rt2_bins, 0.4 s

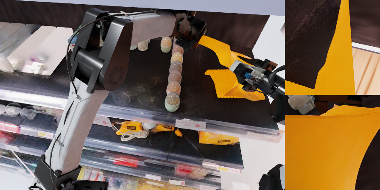R 382 -236 173, 85 52 -7, 31 -40 86, 36. L 523 -131 170, 60 -54 -59, 41 -43 81, 27. Camera -95 29 549, 65 6 -76, 7 -100 -2

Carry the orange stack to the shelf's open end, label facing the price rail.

0 128 128 128 128 128 128 255 128 128 129 127 128 128 255
